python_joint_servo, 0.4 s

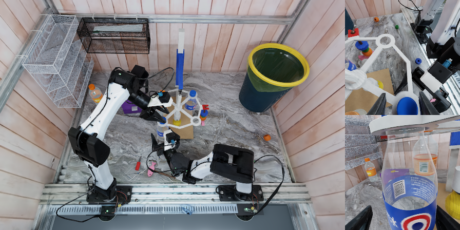R joints 75 109 37 73 51 7, 235 64 157, 91 40 2, 40 -90 -14, 79. L joints -23 104 110 -92 53 80, 253 45 282, -27 -75 -61, -95 30 6, 41. Camera -130 20 947, 50 -1 -86, -1 -100 1
right.servo_j([1.309, 1.905, 0.651, 1.281, 0.882, 0.117])
right.gripper.move(0.079)
left.servo_j([-0.407, 1.821, 1.925, -1.606, 0.919, 1.400])
left.gripper.move(0.041)

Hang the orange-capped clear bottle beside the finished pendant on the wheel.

right.servo_j([1.355, 1.878, 0.591, 1.245, 0.938, 0.122])
right.gripper.move(0.080)
left.servo_j([-0.380, 1.725, 1.882, -1.548, 0.872, 1.207])
left.gripper.move(0.080)
